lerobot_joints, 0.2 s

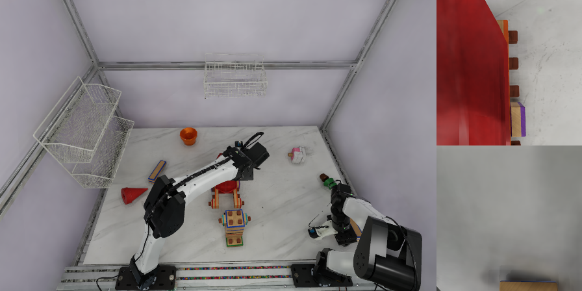R joints -21 75 31 -47 24 -113, 125 -426 24, -17 -37 -91, 98 0 -19, 55. L joints -52 118 106 -59 -23 -48, 343 -26 152, 50 0 -87, 0 -100 -1, 28. Camera -127 62 878, 65 -1 -76, -2 -100 0
{"right_j1.pos": -21.4, "right_j2.pos": 74.5, "right_j3.pos": 30.5, "right_j4.pos": -47.2, "right_j5.pos": 24.1, "right_j6.pos": -112.7, "right_grip.pos": 59, "left_j1.pos": -51.8, "left_j2.pos": 117.6, "left_j3.pos": 106.1, "left_j4.pos": -59.3, "left_j5.pos": -23.5, "left_j6.pos": -48.0, "left_grip.pos": 30}

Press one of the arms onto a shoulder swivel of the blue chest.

{"right_j1.pos": -21.4, "right_j2.pos": 75.1, "right_j3.pos": 30.5, "right_j4.pos": -45.1, "right_j5.pos": 24.2, "right_j6.pos": -112.9, "right_grip.pos": 59, "left_j1.pos": -51.8, "left_j2.pos": 117.6, "left_j3.pos": 106.1, "left_j4.pos": -59.3, "left_j5.pos": -23.5, "left_j6.pos": -48.0, "left_grip.pos": 30}
